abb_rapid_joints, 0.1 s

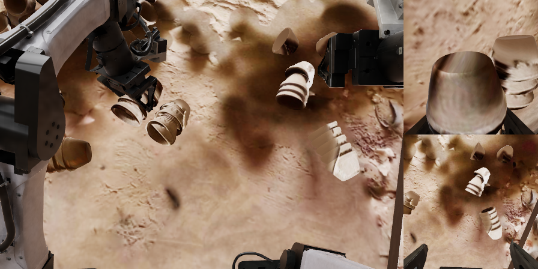R joints -13 78 100 -86 -7 -12, 273 -274 302, 46 1 -89, 1 -100 -1, 92. L joints -17 131 112 -85 19 27, 358 67 67, -29 -25 -92, -59 -71 38, 72. Camera 7 -12 681, 40 -8 -91, -5 -100 7
T_ROB_R: MoveAbsJ [-13.2,78.1,99.7,-85.8,-6.6,-11.8], vmax, fine, tool0;
T_ROB_R: g_MoveTo 91.8;
T_ROB_L: MoveAbsJ [-16.6,130.8,112.4,-85.2,19.4,26.5], vmax, fine, tool0;
T_ROB_L: g_MoveTo 71.9;

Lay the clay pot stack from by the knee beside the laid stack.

T_ROB_L: MoveAbsJ [-16.0,128.8,105.8,-80.4,19.8,27.7], vmax, fine, tool0;
T_ROB_L: g_MoveTo 68.9;
